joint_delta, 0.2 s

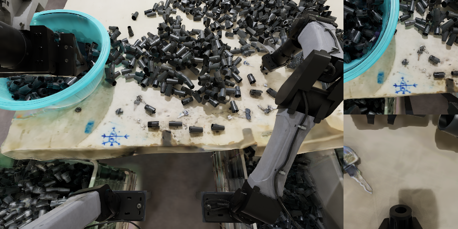R joints -23 152 140 -63 -6 -48, 525 -395 16, 25 1 -97, 41 -91 10, 23. L joints 12 75 98 -85 7 10, 271 232 320, 48 -1 -88, 0 -100 2, 92. Camera 52 2 563, 42 1 -91, 1 -100 -1

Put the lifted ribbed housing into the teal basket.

R503473513460501504477 L491476433559535525486
